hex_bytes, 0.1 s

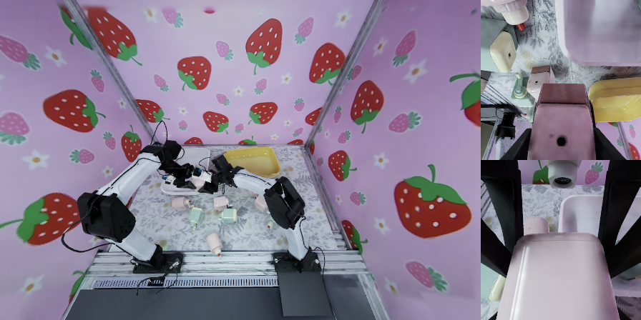R -202 653 369, -83 55 -2, -1 1 100, 57. L -229 616 367, 50 87 -1, 1 0 100, 56. Camera 801, 0 77 64, 100 0 0

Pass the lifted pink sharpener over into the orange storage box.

7FB7FF7FE800800800D3F800800800800800800D4B
